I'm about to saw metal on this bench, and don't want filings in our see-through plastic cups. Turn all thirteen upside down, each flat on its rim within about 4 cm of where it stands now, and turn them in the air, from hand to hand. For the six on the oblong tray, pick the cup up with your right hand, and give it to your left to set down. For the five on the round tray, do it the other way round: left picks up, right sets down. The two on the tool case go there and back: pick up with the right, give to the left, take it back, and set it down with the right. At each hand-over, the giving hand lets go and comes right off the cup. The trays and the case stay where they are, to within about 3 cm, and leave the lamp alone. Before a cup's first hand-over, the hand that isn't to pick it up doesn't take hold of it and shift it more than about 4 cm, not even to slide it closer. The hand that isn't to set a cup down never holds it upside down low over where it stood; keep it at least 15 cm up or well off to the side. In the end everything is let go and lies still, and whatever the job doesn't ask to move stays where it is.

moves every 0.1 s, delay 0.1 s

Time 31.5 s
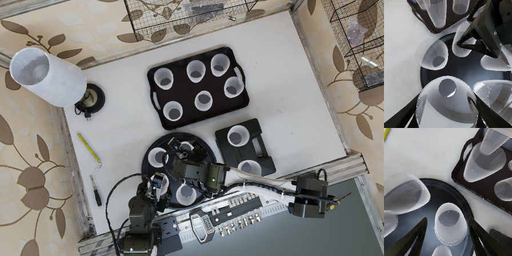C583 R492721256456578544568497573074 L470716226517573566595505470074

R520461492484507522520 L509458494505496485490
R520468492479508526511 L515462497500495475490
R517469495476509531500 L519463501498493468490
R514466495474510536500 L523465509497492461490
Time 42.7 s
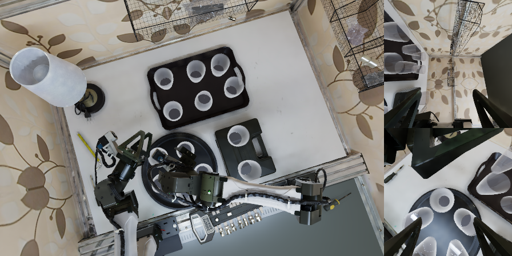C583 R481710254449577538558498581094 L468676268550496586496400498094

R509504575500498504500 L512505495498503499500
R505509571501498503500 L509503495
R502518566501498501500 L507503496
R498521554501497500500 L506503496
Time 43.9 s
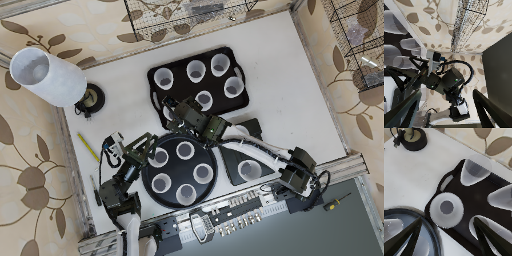C583 R485719292451577541561496579094 L471677266553497585495400500094

R498497500
R499497500
R499497501
R500497501
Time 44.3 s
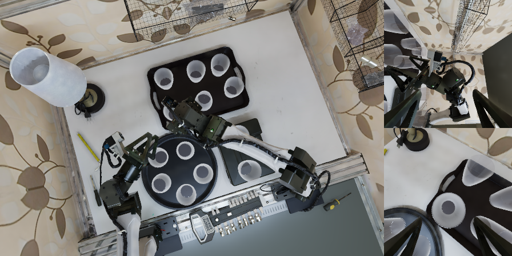C583 R485718292450577540560497580094 L472677266553498585495400500094

R500497501
R500498501
R500497501
R500498501
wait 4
R498505504
R495512508499500499500
R490521510
R488533512498500497500
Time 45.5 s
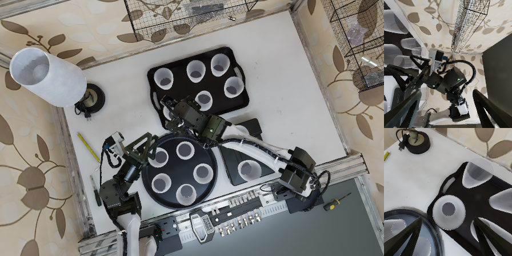C583 R482717294448575541560498580094 L471677266553498585495400500094

R491540509498500495500
R493539507498500495500
R495530505498500497500
R496521504
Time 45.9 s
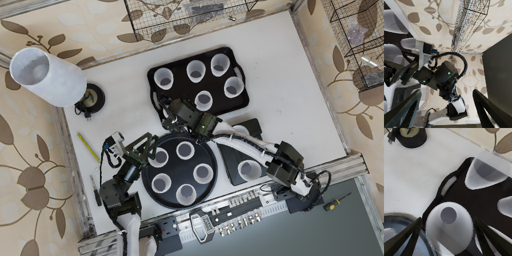C583 R479728296451578539560497580094 L471677266553498585495400500094

R498514503
R499512503
R500512502499500499460
R501513502499500498460
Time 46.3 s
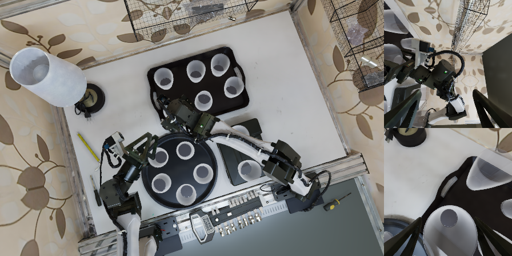C583 R478728296450577540560497580075 L471677266553498585495400500094

R502513501499500498460
R502513501499500498460
R502513501499500498460
R502504501 L501504502
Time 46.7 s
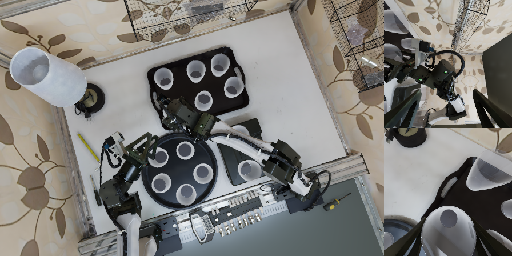C583 R478728296450577540560497580075 L471677266553497585495400500094

R503494501500500499490 L503508504
R503483500500500500490 L505514507
R503473500501500502490 L504519509
R503458500503500505490 L503520510
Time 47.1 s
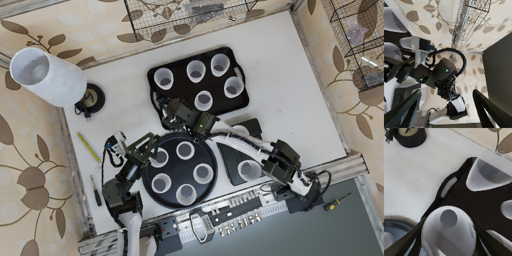C583 R478728297450577539560497580075 L473680267554497584495400500094

R503444500504500507490 L502516509
R505434499501503513490 L502511508
R506428498497505519490 L501509506
R509432496491507525490 L500507505
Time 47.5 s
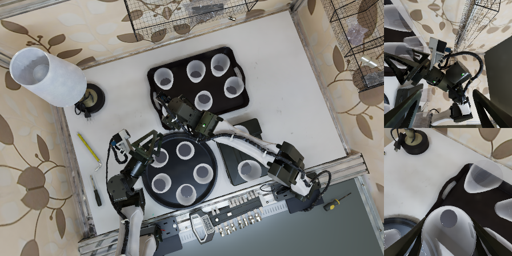C583 R478717297445573540560501580075 L475684269554497584495400501094

R511442494485509529490 L499507504
R512453491479511532490 L499506503
R509456489476511535490 L499506503
R507455487473512539490 L499506502
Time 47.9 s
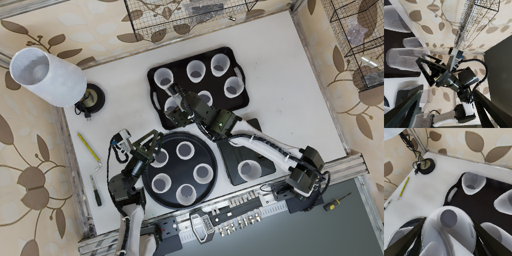C583 R483706295433565535565530570075 L475684269553496584495400499094

R506451486473512542490 L499506502
R505448486472512544490 L499507501
R505447486472512544490 L498507501
R504448487473512544490 L498506501
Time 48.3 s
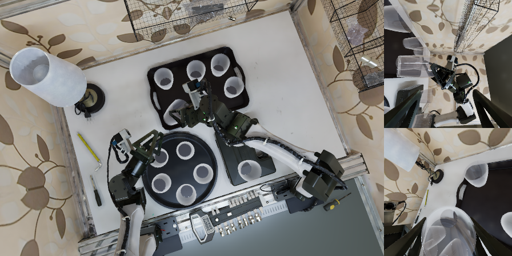C583 R486701291418549530558568545075 L475685269553497584495400499094

R505450486474512544490 L498504501
R505453486475511542490 L498503502
R505455486477511541490 L499503502
R503456487481509536490 L500502503
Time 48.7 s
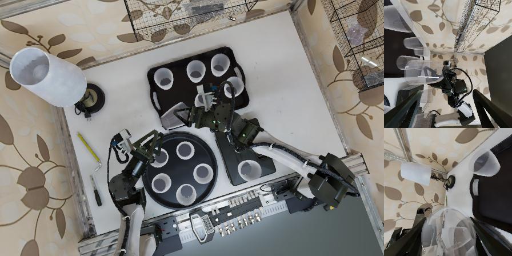C583 R489697288410529532536592516075 L475686269553497584495400500094

R503457486485508533490 L500500503
R501459488491505525490 L500499503
R502463491496503518490 L500498502
R503467495500502512490 L500498502
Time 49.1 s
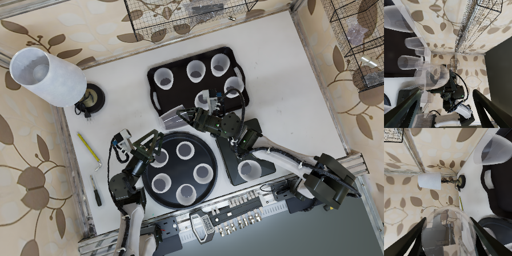C583 R488692286407515535517599500075 L475686269553497585494400501094

R503473495501502509490 L500498502
R504477494502501507490 L500498502
R503479494502501506490 L500498502
R503482494502500505490 L500498502
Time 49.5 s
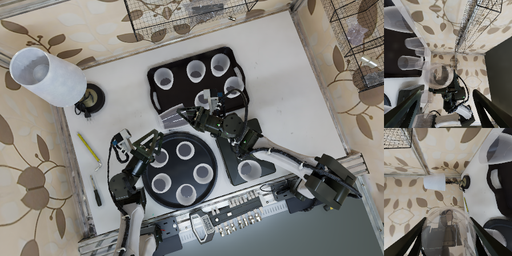C583 R489688286407511536512599500075 L475686269553497585495400500094

R501489496501500503490 L500498502
R501498498 L500498502
R500504500 L500498501
R500505500
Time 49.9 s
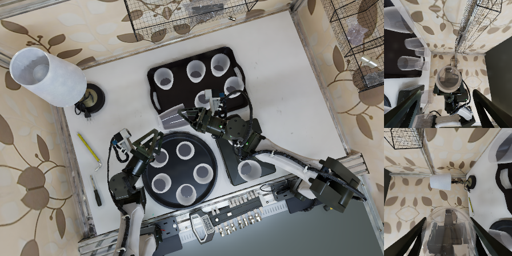C583 R489684285407507536508600501075 L475686270553497585495400500094

R500504500
R500504500
R499503500
R499503500
R499503500
R499503500
R499503500
R499502500
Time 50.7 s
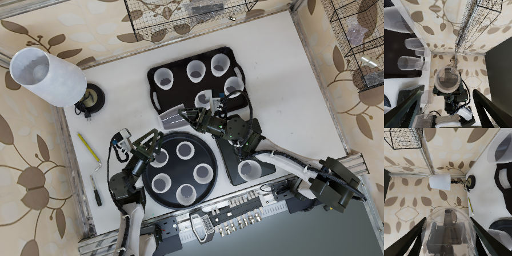C583 R489685285407507536508600501075 L475686270553498585495400500094

R499502500
hold
hold
hold
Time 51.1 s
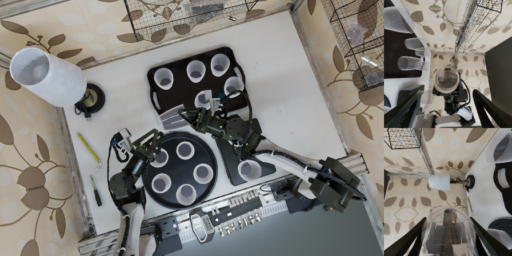C583 R489685285407508536509600501075 L475686270553498585495400500094

hold
L506499510
L512498520
L516499528
L514502529
L508503522499497500500
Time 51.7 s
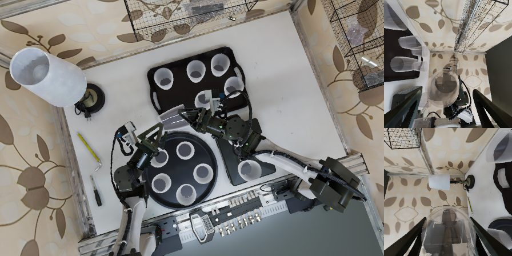C583 R489685285407508536509600501075 L480684277555497583495400500094

L504503517499497500500
L500503510499497501500
L499504507
L498505504499498500460
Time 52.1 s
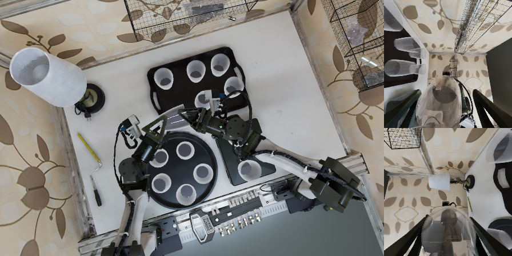C583 R489685285407508536509600501075 L482684281554497584495400499094

L499506502499499500460
L499505501499499500460
R500504500 L500502500500500500460
R501504500 L500502500500500500460
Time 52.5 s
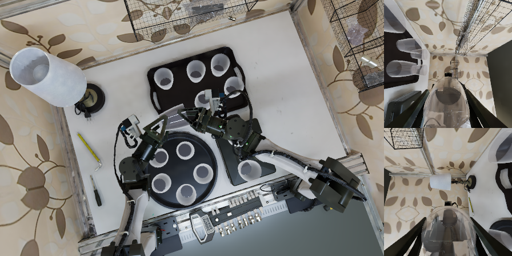C583 R489684285407507536508600501075 L482685281553498585495400501065

R501504500 L500502500500500500460
R500504500500500499520
R501504500500500499520
R501504500500500499518
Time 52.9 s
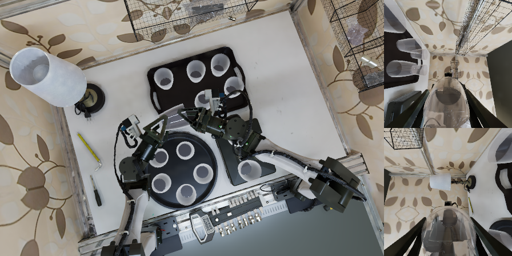C583 R489684285407507536508600501094 L482685281553498585495400501065

R501503500
R501502500
R501502500
R506502498
R511501496
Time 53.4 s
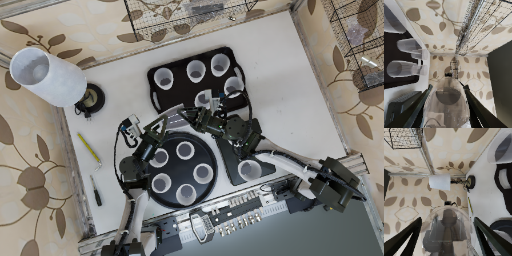C583 R489685285407507536509600501094 L482685281553498585495400501065

R523500492 L500500501500500505490
R534492488 L501500503500501510490
R535491495504501496500 L500500506500501517490
R531489506507501492500 L501499508500501523490
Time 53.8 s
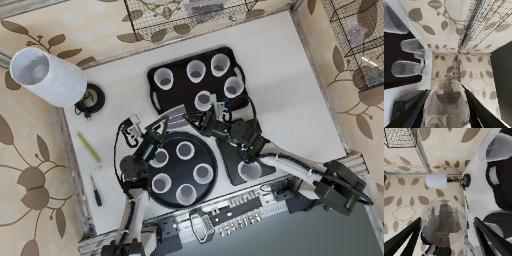C583 R496688281407512536513599500094 L482688282553503584503400502065

R522495522510502483500 L503502508499502530490
R518505529511502475500 L504507507498503534490
R511509537514502469500 L504516507496503539490
R509514541515501464500 L502523507494503541490
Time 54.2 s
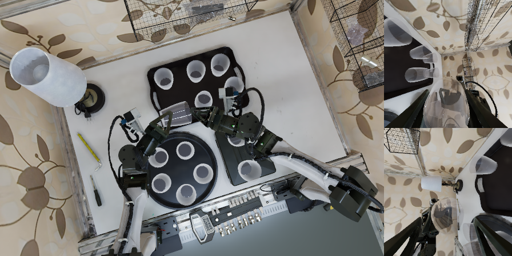C583 R501687290412524540531595510094 L483688286552518583533405500065

R508526548515502459500 L501527507494503544490
R510538552514503454500 L500529507493503546490
R513545555514504452500 L498535508492502547490
R515545557515505451500 L495539508491501547490
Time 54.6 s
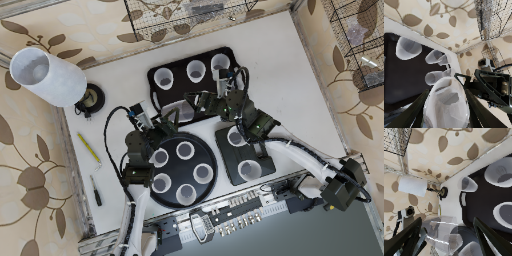C583 R499693306426548547563574524094 L485693290542540582569427500065

R516543557515505452500 L492539508492501546490
R517542558515505453500 L490535508493501545490
R519539555514505457500 L489529508494500542490
R521537553513505459500 L489524508495500539490
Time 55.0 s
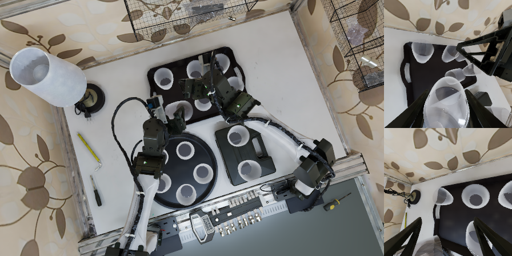C583 R499706324452565558588537531094 L486704293524559577593463500065

R522530545511505465500 L488519507496500534490
R521523540509504470500 L488515506496499529490
R520513525506504479500 L488508504497499520490
R518505515504504487500 L490503502498498512490
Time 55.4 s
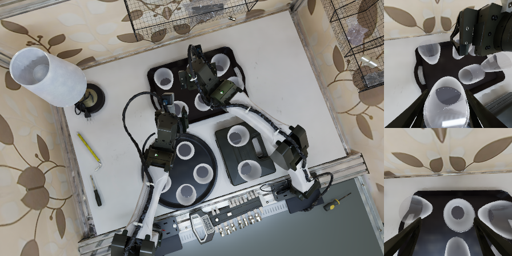C583 R501715336472570566594506533094 L485710295507565576600491498065

R516500507502504493500 L492499501499498506490
R511496507501503497500 L495498501499498503490
R509496506501503498500 L497498500
R508496506501503499500 L498498500
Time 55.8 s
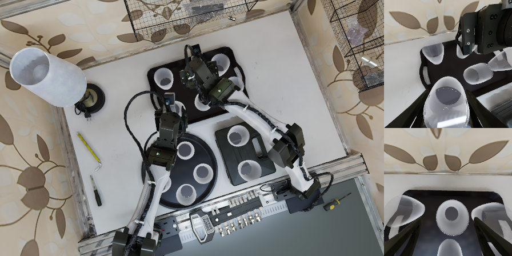C583 R503716336477571566595501532094 L483710295503565576600496499065

R507497506501503500500
R505498504
R502498502
hold
